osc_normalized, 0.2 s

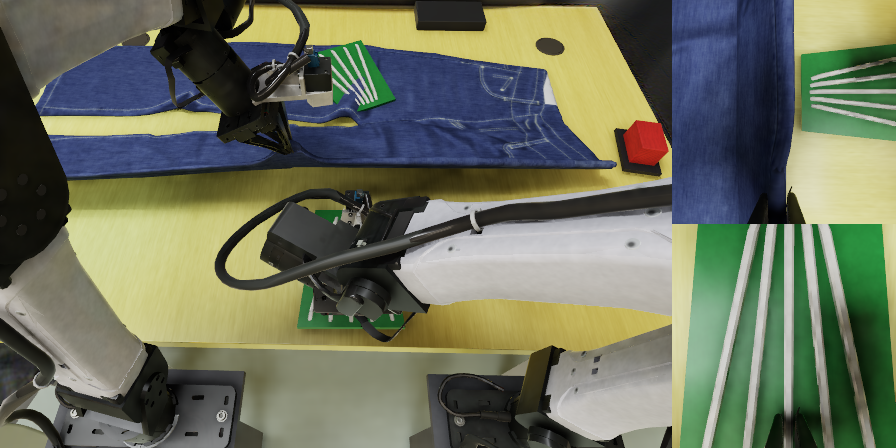R 160 -13 36, 36 4 -93, 2 -100 -3, 6. L 325 81 141, 0 -47 -88, -100 -3 1, 10. Camera -55 3 558, 52 1 -86, 2 -100 0

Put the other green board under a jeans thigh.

[0.003, 0.006, -0.027, 0.005, 0.004, 0.004, 1.00, 0.000, 0.000, 0.000, 0.000, 0.000, 0.000, 1.00]
